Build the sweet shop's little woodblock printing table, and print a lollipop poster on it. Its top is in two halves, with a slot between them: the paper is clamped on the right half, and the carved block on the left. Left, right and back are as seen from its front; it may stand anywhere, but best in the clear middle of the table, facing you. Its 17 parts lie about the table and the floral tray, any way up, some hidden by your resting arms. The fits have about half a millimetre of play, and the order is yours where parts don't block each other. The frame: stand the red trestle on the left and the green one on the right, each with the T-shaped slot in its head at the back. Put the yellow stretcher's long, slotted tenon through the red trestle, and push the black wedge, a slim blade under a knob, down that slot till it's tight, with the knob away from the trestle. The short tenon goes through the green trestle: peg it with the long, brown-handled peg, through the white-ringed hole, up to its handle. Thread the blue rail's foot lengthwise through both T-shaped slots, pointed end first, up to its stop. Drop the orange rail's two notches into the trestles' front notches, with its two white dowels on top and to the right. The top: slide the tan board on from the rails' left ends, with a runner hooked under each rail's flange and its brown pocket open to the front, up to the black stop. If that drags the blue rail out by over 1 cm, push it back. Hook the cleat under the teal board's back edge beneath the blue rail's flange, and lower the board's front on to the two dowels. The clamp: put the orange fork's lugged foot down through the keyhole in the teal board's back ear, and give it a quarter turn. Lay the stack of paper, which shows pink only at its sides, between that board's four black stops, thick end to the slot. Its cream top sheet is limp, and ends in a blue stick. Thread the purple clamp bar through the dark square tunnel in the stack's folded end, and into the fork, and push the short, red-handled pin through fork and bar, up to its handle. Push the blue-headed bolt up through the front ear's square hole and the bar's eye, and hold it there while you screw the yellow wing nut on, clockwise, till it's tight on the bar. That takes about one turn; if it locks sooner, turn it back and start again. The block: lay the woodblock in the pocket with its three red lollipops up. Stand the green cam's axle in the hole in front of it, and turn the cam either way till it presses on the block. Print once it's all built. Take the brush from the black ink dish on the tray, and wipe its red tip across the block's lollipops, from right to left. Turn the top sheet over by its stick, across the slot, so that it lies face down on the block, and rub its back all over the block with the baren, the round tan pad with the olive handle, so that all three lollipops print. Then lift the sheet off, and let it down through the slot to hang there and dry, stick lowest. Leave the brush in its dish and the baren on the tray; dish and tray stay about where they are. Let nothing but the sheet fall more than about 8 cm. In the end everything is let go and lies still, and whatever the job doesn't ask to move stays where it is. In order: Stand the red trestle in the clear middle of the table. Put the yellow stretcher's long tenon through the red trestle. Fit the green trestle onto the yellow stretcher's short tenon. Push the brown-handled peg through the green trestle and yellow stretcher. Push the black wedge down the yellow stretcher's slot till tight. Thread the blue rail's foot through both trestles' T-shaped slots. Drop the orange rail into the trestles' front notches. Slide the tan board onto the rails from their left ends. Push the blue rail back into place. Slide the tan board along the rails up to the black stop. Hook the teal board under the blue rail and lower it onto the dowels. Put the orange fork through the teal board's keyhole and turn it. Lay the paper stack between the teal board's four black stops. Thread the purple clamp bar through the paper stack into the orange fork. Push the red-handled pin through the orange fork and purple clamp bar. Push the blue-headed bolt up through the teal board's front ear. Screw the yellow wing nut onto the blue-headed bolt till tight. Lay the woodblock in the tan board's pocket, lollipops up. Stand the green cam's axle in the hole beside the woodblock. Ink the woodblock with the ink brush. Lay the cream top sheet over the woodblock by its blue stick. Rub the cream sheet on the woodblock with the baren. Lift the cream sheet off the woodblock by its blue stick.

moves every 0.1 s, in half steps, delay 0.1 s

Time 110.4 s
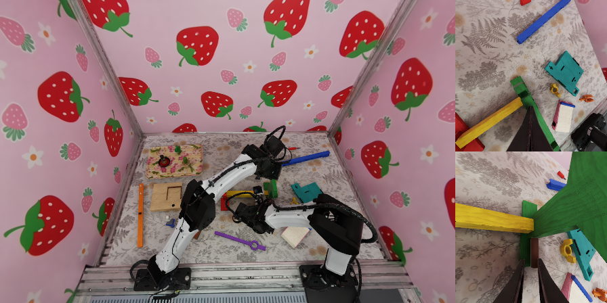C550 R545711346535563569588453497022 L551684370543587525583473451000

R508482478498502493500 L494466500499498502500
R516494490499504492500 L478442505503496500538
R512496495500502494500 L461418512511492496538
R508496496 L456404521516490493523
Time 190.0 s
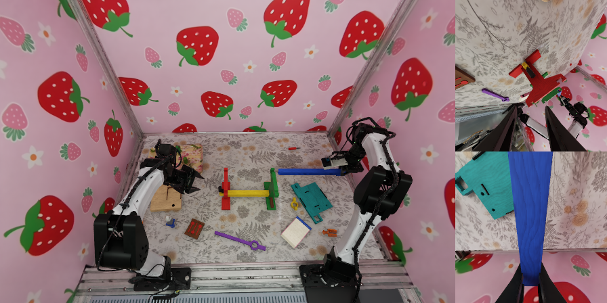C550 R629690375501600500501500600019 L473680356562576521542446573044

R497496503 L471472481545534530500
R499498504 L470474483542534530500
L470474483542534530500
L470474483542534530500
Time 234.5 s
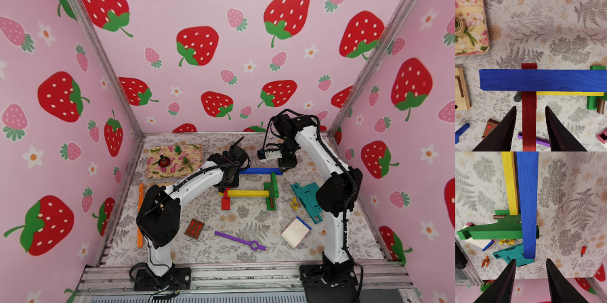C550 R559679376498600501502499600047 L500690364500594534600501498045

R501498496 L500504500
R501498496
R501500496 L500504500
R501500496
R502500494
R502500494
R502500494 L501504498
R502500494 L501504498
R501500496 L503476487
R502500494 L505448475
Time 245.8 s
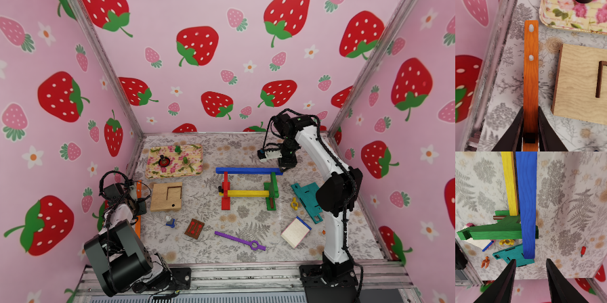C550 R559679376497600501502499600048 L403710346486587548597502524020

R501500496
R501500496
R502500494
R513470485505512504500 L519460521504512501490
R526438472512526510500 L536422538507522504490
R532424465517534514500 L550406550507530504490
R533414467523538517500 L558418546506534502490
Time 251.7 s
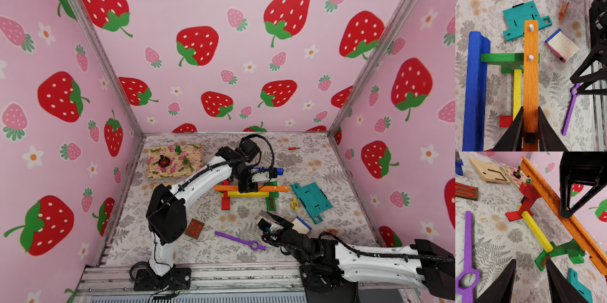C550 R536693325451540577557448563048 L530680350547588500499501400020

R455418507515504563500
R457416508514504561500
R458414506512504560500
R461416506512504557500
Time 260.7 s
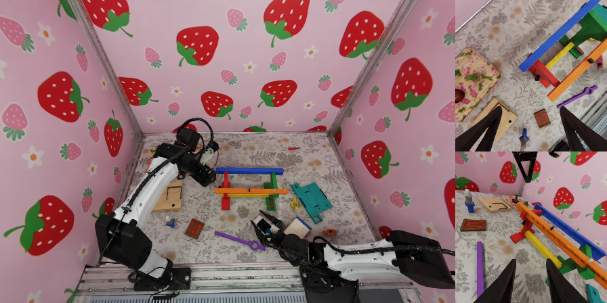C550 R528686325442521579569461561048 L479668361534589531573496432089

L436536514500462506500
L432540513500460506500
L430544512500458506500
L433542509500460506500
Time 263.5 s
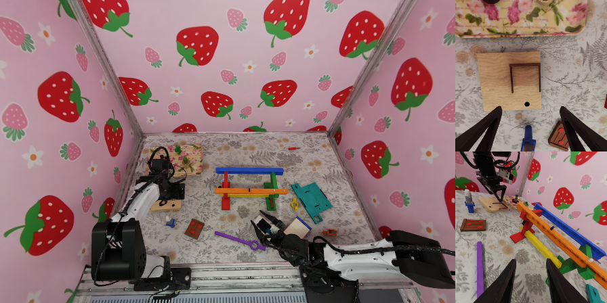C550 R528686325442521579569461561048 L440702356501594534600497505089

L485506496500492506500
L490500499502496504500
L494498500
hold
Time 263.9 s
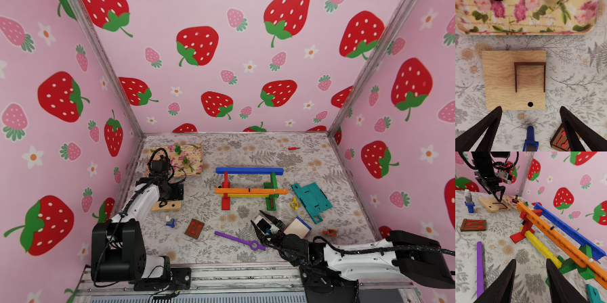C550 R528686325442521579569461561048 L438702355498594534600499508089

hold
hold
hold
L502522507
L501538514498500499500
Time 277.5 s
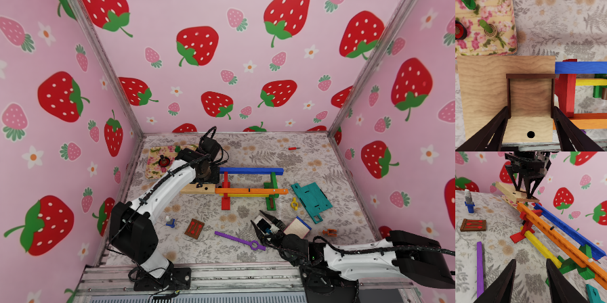C550 R528686325442521579569461561048 L480678361503594534600498497067

L500504497
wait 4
L506500500
L511500499
L514498502
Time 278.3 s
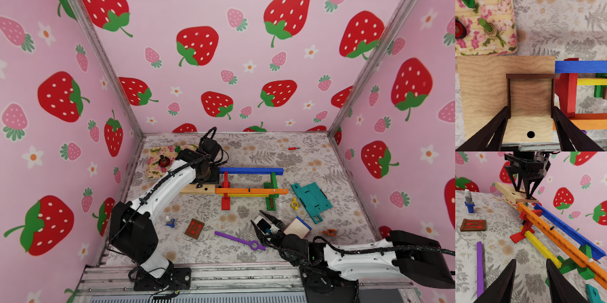C550 R528686325442521579569461561048 L480679361503594534600498497067

L517498501
L521496500
L524496499
L527496499
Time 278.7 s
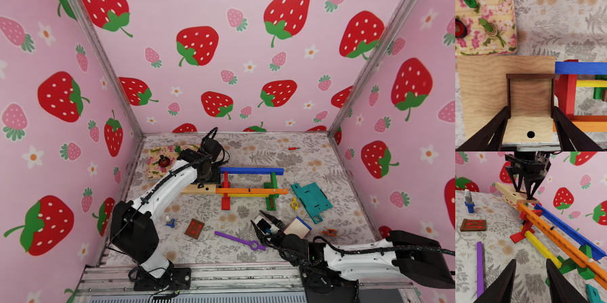C550 R528686325442521579569461561048 L481679362502594534600498499067

L525496498
L523496498
L520498498
L514498499
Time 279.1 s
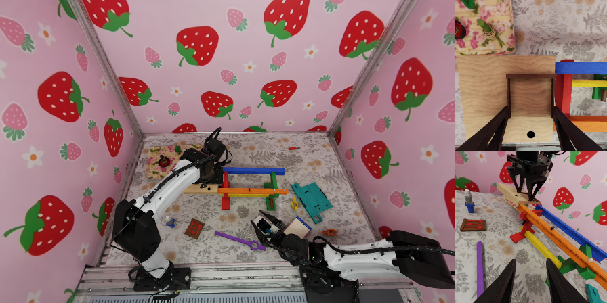C550 R528686325442521579569461561048 L483679361502594534600499498067

L511496499
L511498499
L511496499
L508498499
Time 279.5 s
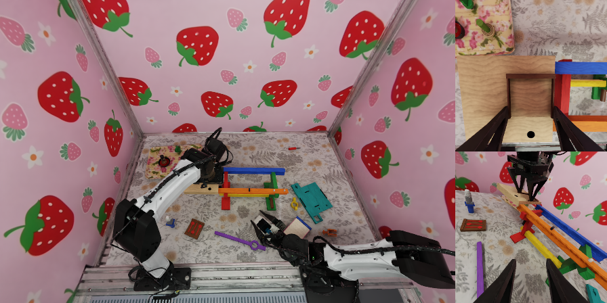C550 R528686325442521579569461561048 L483679361502594534600499498067

L507498498
hold
hold
hold
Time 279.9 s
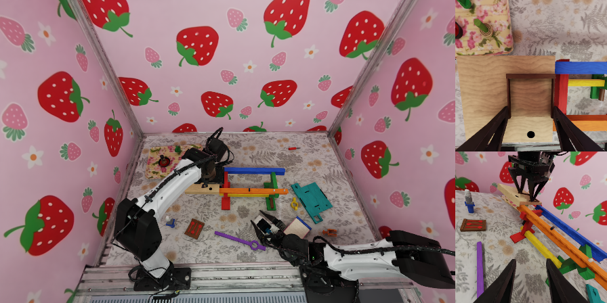C550 R528686325442521579569461561048 L484679361502594534600498498067

hold
hold
hold
R523466517505504497460
R547430531509508492460
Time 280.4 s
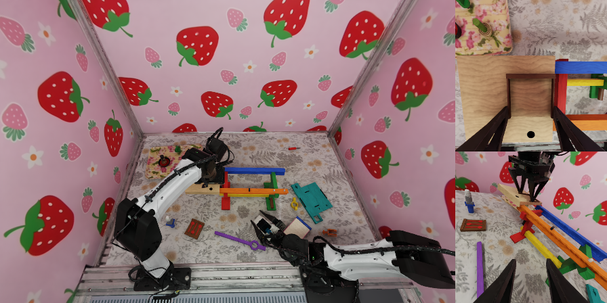C550 R528685325442521579569461561028 L484679361503594534600498498067

R568412559507512480472
R573430572499510460493
R569482564488504443500
R560522543476496438500
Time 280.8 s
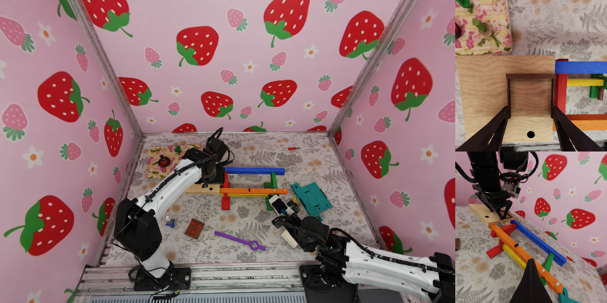C550 R542661339455513589578457546000 L484679361503594534600498498067

R555538528471492441500
R533542510474490457500
R539528507471490466500
R549524507467492467500
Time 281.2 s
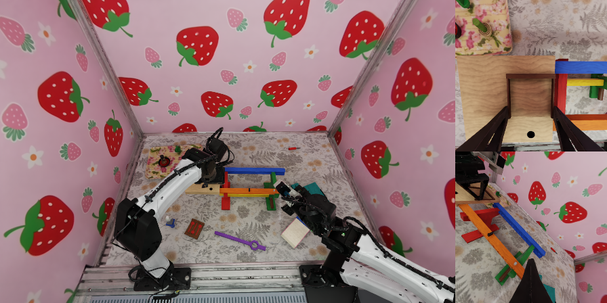C550 R550662345461531587567445550000 L484679361503594534600498498067

R565510516466496469500
R568510513461496475500
R567520504456492478500
R554530495455490483500
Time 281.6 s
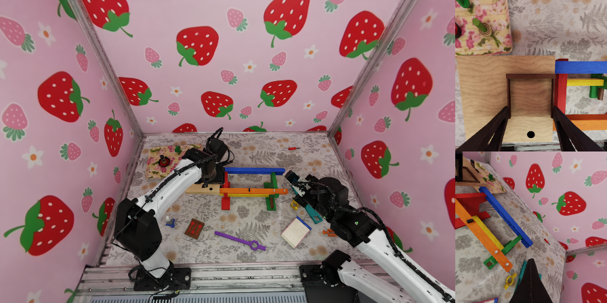C550 R564657351472544585565444551000 L484679361503594534600498498067

R550540500450488492500
R547546506444488498500
R534540503453490503500
R521548510460488508500
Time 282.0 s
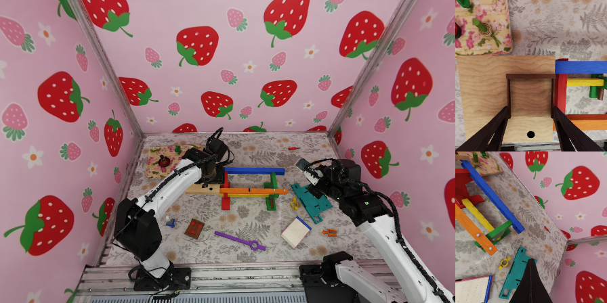C550 R577659358478563575566453559000 L484679361503594534600498498067

R511560515461486512500
R518558531463490516500
R512566542469492515500
R501570540473490517500
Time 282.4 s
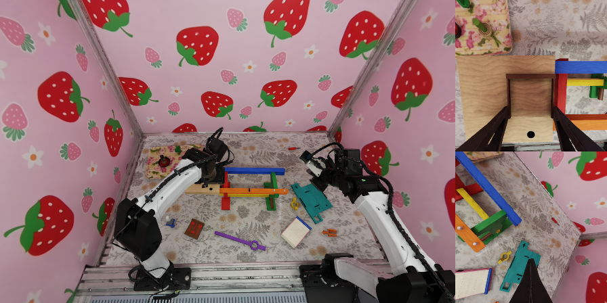C550 R582668364474574563567467566000 L484679361503594534600498498067

R493568536480490514500
R493546530487492512500
R491536526494494510500
R489530522495494509500
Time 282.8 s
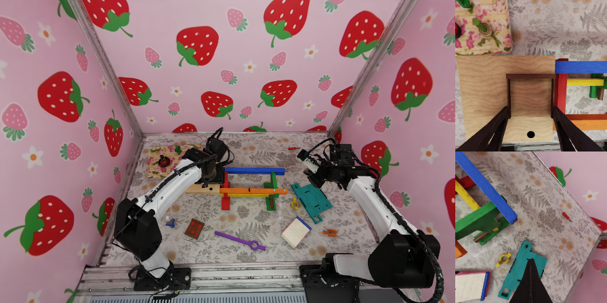C550 R582678369471579555567476570000 L484679361503594534600498498067

R490532521495494509500
R490536515492494509500
R491532511494494508500
R489528507494496508500
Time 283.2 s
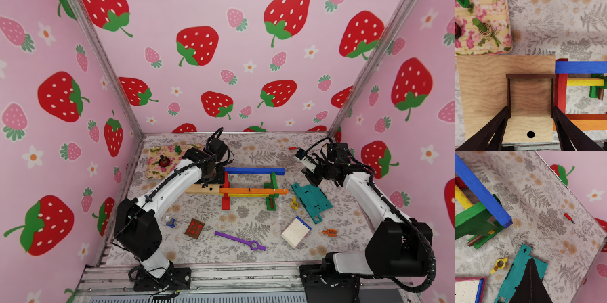C550 R582682373469579553566477571000 L484679361503594534600498498067

R491526505494496508500
R490528502494496508500
R490530499492496509500
R491532498491496508500
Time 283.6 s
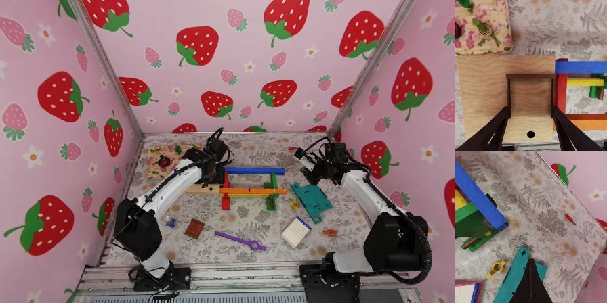C550 R582684375469578554566477571000 L484679361503594534600498498067

R491530495491496508500
R492526491491496508500
R491520489492496506500
R492518488492496506500
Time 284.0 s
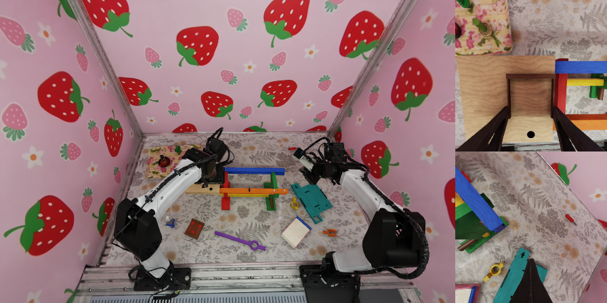C550 R582685376469579553566478572000 L484679361503594534600498498067

R490520487492496506500
R490520487492496506500
R493520486492498506500
R495518488492498504500
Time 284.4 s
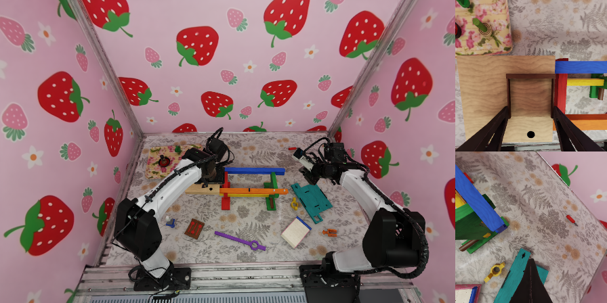C550 R581686375467579552566480573000 L484679361503594534600498498067

R496512492495498503500
R500506494
R500504494
R501504496
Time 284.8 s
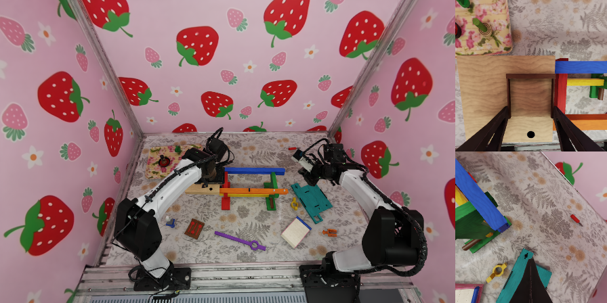C550 R581687375465579551566482573000 L484679361503594534600498498067

R500502494
hold
hold
hold
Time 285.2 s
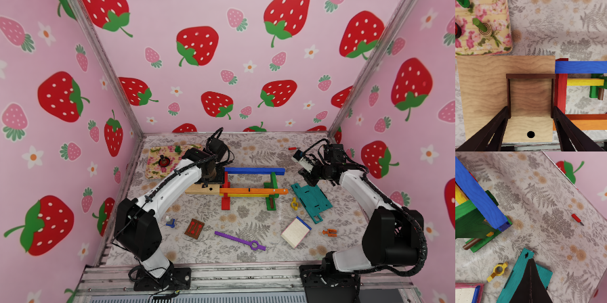C550 R581688374465579550565483574000 L484679361503594534600498498067

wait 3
R472500502
R443502502
R428502505
R426500511
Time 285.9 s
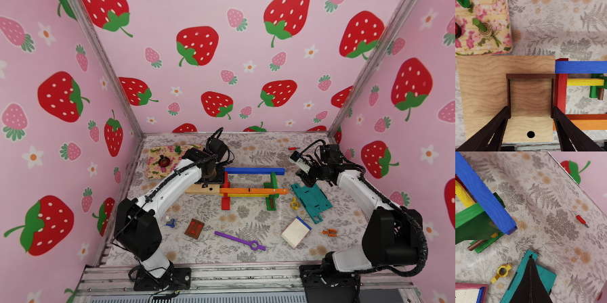C550 R573689373463580547563484576000 L484679361503594534600498498067

R452496517504510498500
R470496520504512498500
R482496519504510501500
R482492519506506502500
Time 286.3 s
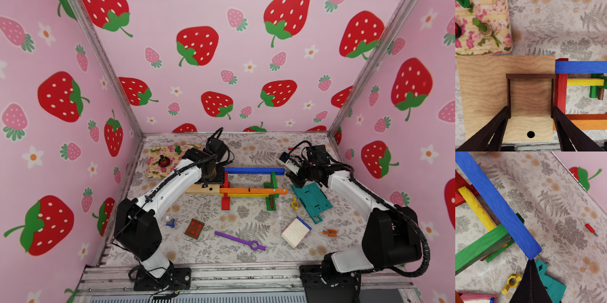C550 R566689373463580547563484576000 L484679361503594534600498498067

R486490517506506502500 L513498500
R490492515504504501500 L527498499
R491492516506504500500 L541498501
R490492515507504501500 L551500504
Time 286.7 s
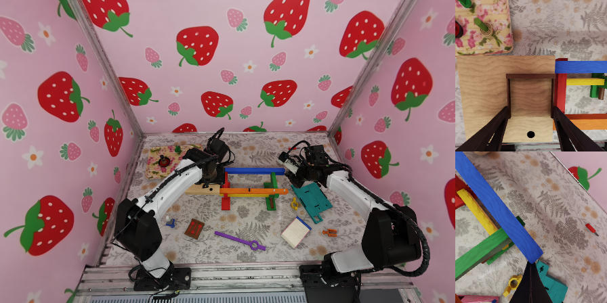C550 R566689373464580547564484575000 L485677360501594534600500498067

R490490515506502502500 L558506509
R490490515506502502500 L555506509
R491490514506502502500 L549506510
R493490512 L536506510
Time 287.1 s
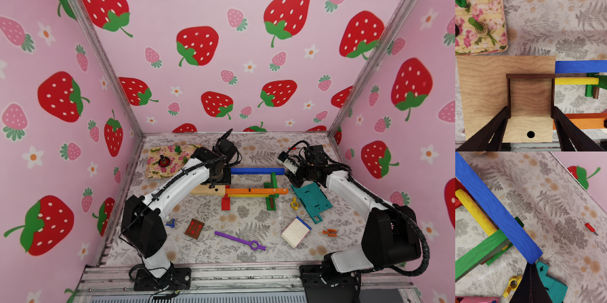C550 R565689373465580548565484574000 L491677360500594533600500498067

R493490512 L532506511
R494490510 L535506511
R495492509 L539504512
R498492506 L542504512
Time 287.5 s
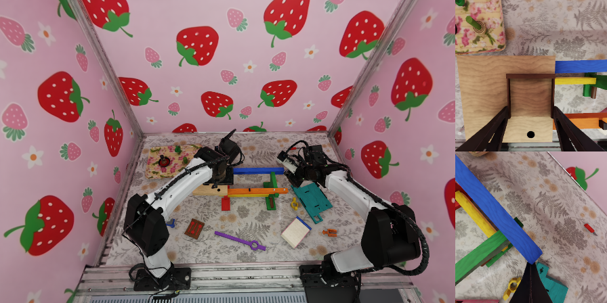C550 R565689374465580549565484574000 L493677359500594533600500499067

R498492506 L539504512
R499492504 L532504511
R497494503 L528506513
R497494503 L525506513
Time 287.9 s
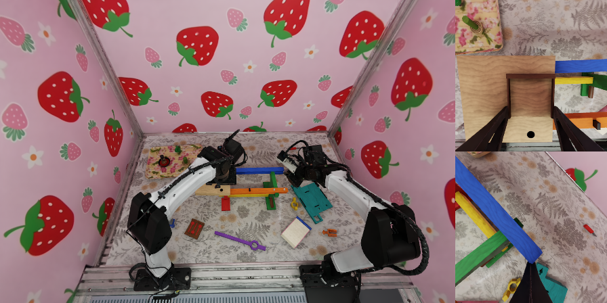C550 R565689374465580549565483574000 L495677359500595533600500499067

R497494503 L524506512
R499494502 L524506512
R499496502 L524506512
L524504512
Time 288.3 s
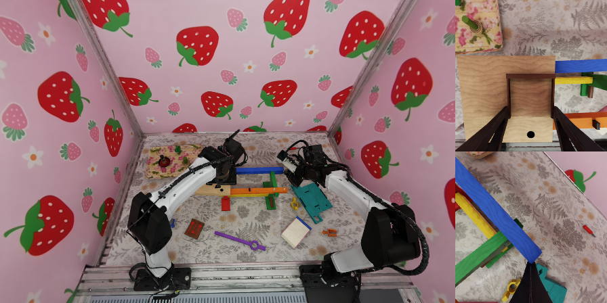C550 R564688375464579550565483574000 L495678360500595533600500499067

L519504511
L519502508501504496490
L518502507503504497490
L516502506503504497490
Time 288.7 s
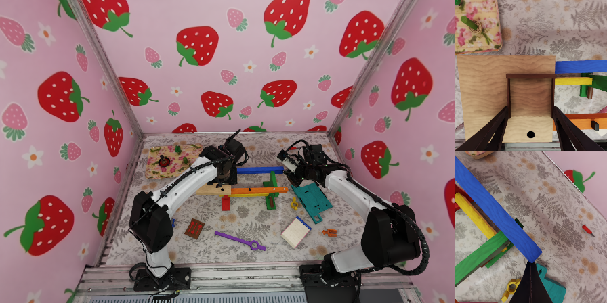C550 R565688375465579550565482573000 L496678360500595533600500500067

L515502504503504497490
L515502504501504496490
L512502505
L512502505
L512502505
L512502505
L510502503
L510502503
L510502503
L510502503
L510500503
L510502503
L510500503
L510500503
L510500503
R506500500 L509500502
R513502500500502500500 L509500502
R511502512 L509500502
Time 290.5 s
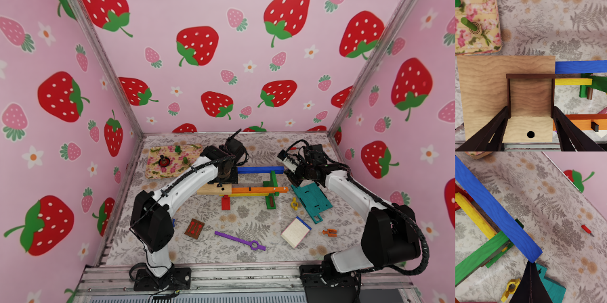C550 R565688375464579550566483573000 L496678361500594533600500500067

R510502522 L507500501
R502502520 L498500499498498499490
R494504516500500497500 L488498498497494500490
R498506509 L487496494496492502490
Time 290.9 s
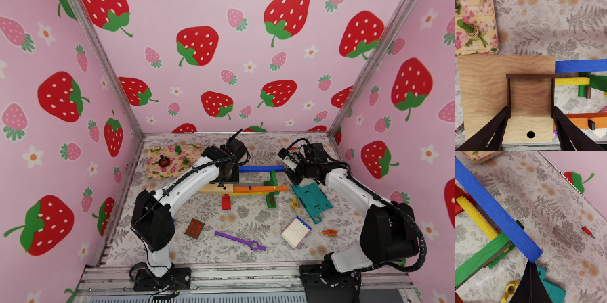C550 R565688376463578550566484574000 L498678362501594534600499499067

R498504509501500496500 L495496493496492502490
R498506506 L504496493496494502490
R499504507 L512496492
R499504507 L518496491
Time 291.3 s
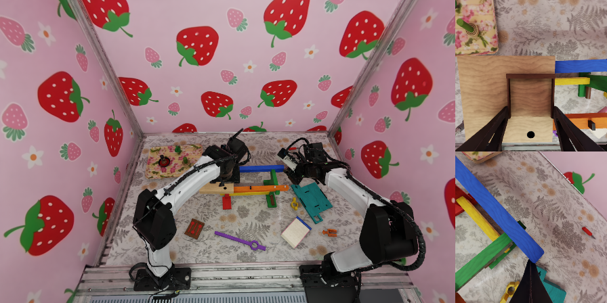C550 R564688376462578549565485574000 L499678362501594534600499500067

R502504507 L521496491497494500490
R518508510501506493500 L503498487496492502490
R522508511501508490500 L497498485495494503490
R522508511501508490500 L496496483493494502490
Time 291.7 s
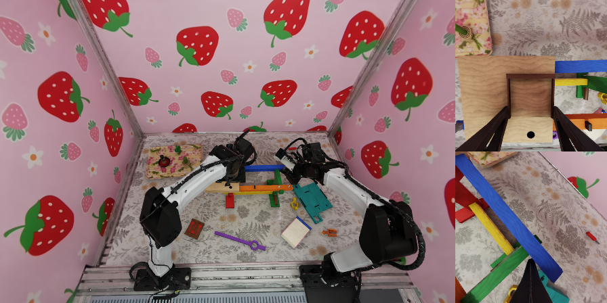C550 R561688376459578548563486576000 L504678363502593536600499499067

R521506510502506491500 L500496484493496502490
R518504507501506493500 L501496483492496504490
R510502503 L501496480492494504490
R506502502 L502496479492492504490
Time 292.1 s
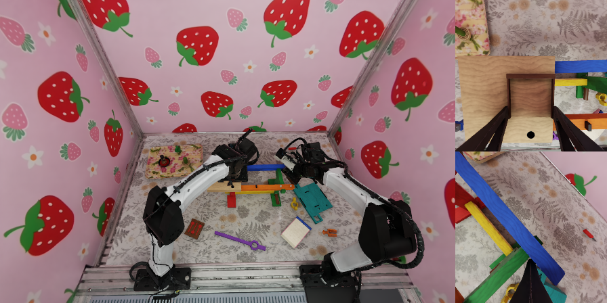C550 R563688377463579550565483574000 L507678364502593536600499499067

L495496478492492504490
L488496477492494504490
L482496477492494504490
L482496477490494502490
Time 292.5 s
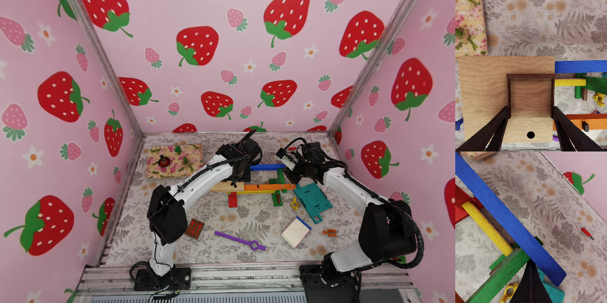C550 R564688378464579550565482574000 L509678364501593536600499500067

L482496477490494502490
L482498477490494502490
L481498479492496504490
L481498479492496504490
L480498480492496504490
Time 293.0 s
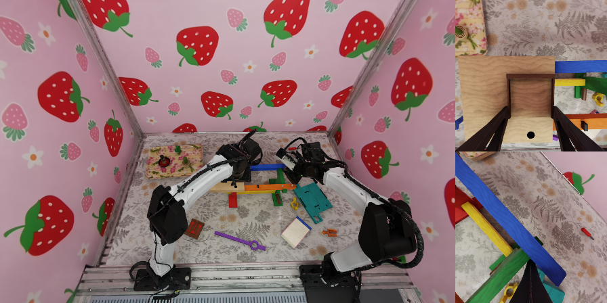C550 R564688378464579550565483574000 L509678363501593536600498501067

L481498482493498505490
L483496486495498503490
L485496487495498503490
L485496487
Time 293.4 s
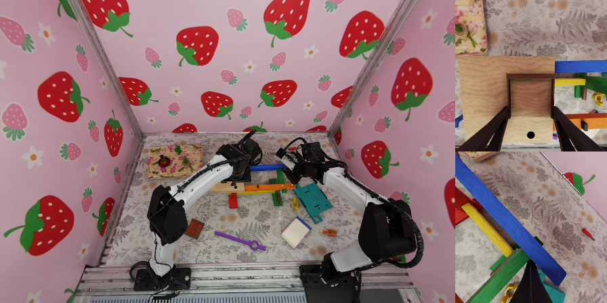C550 R563688378463579550565483574000 L509678363501594535600498502067

L488498490
L489498491
L488498493
L490498494
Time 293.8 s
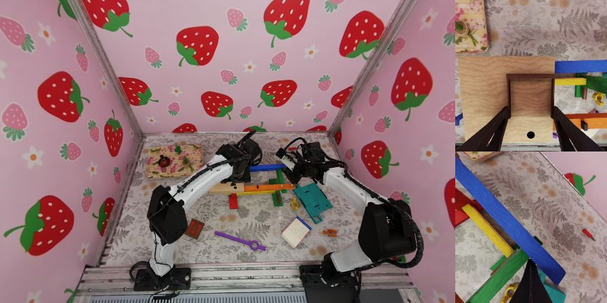C550 R563688377463579550565484575000 L508678362501594534600498503067

L490498494
L490498494
L491498495
L493498496
L494498498
L494498498
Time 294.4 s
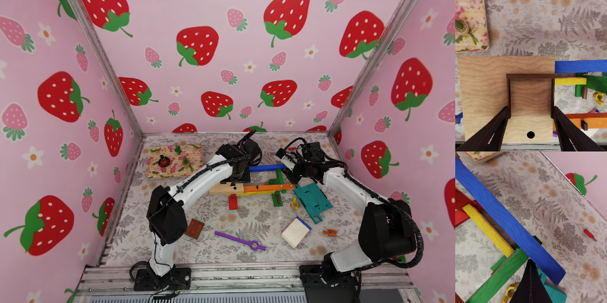C550 R563688377462579549564484575000 L508678361500594533600498503067

L494498498
L494498498
L494498498
L496500499
L496500499
L496498499
L496500499
L496500499
L496500499
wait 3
R509486492
R513474485
R517462477500500500500
R516450474 L503502505
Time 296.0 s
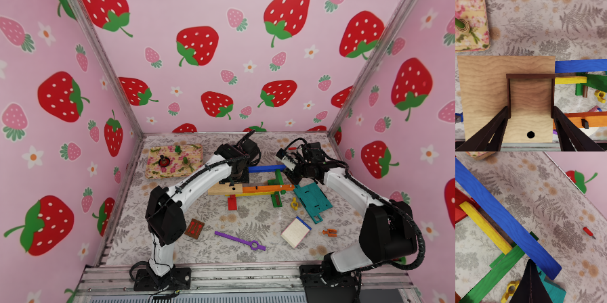C550 R565688375465580549565483574000 L506677360500595531600500501067

R510450482499488504540 L510504513
R502454486496476505540 L511506515507498498490
R496466499493460505527 L511506515505498497490
R493484499486450504500 L511506515
